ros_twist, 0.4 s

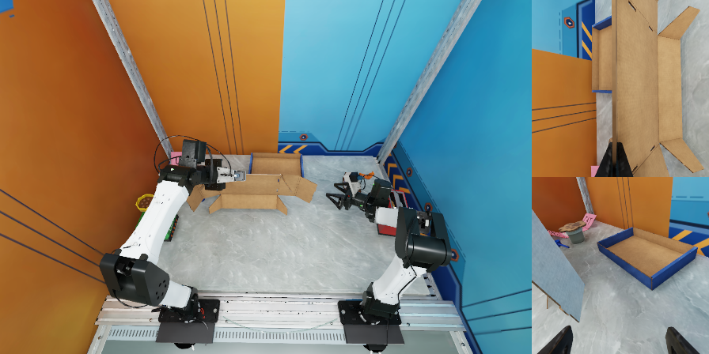R 424 -234 135, 57 79 -22, 78 -61 -16, 75. L 381 178 287, 59 -46 -67, -75 1 -66, 3. Camera -123 40 882, 64 1 -77, 1 -100 0

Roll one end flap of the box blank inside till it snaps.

right_twist: {linear: {x: 0.001, y: 0.001, z: 0.001}, angular: {x: 0.00, y: 0.00, z: -0.01}}
right_gripper: {position: 0.076}
left_twist: {linear: {x: 0.000, y: 0.000, z: 0.000}, angular: {x: 0.00, y: 0.00, z: -0.01}}
left_gripper: {position: 0.000}
